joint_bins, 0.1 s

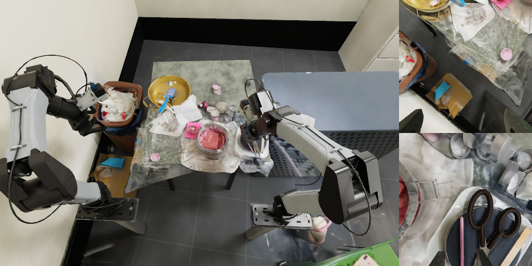R joints 22 76 52 -43 -1 -2, 274 -196 100, 35 15 -93, 41 -91 0, 33. L joints 24 76 76 -83 28 73, 240 328 214, 30 -39 -87, -78 -63 1, 84. Camera -166 -30 821, 52 2 -86, 4 -100 0

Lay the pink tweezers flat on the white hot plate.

124 123 137 118 126 122 192 128 128 128 128 128 128 233
